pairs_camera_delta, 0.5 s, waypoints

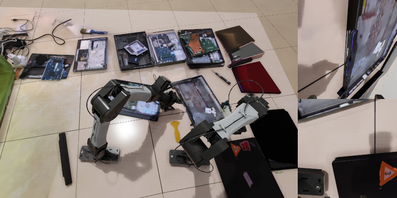R 356 154 764, 0 51 86, 100 -4 3, 30. L 161 37 930, 76 37 54, 64 -61 -48, 59. Camera 882, 0 -50 -87

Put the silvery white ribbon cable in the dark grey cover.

R: position x=-10 y=-6 z=+5 rotation rx=+0.0 ry=-1.0 rz=-1.7 grip=-1 | L: position x=-70 y=-54 z=-46 rotation rx=+8.5 ry=-7.6 rz=-6.7 grip=+1
